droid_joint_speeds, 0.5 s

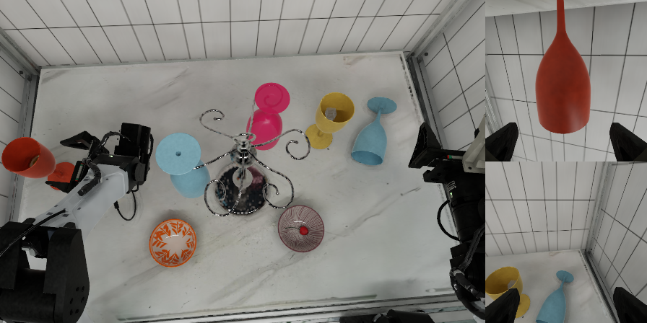R joints -10 55 45 0 1 -3, 357 -369 310, 97 -18 -19, -17 -98 5, 92. L joints -10 118 73 -29 -84 107, 408 399 141, 20 97 -9, -98 21 3, 91. Camera 162 26 802, 32 -5 -95, -8 -100 2

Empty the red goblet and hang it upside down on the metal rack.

[0.00, 0.00, 0.00, 0.00, 0.00, 0.00, 0.00, 0.00, -0.02, -0.05, 0.14, 0.00, 0.10, 0.00]
